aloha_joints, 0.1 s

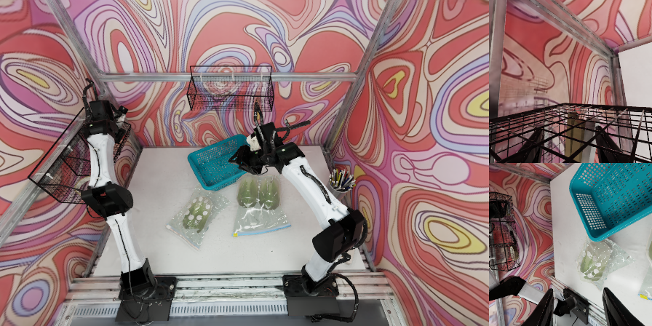R joints 29 96 103 -53 -28 48, 350 -30 320, 32 70 -63, 0 -67 -75, 46. L joints 17 136 155 -60 -21 43, 551 529 306, 58 54 -60, -3 -73 -69, 48. Camera -124 -55 897, 64 -1 -77, -2 -100 0
[0.293, 2.371, 2.708, -1.048, -0.367, 0.752, 0.53, 0.503, 1.683, 1.794, -0.918, -0.497, 0.839, 0.51]

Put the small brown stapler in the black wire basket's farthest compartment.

[0.271, 2.316, 2.653, -1.000, -0.429, 0.722, 0.52, 0.503, 1.683, 1.794, -0.918, -0.497, 0.839, 0.50]
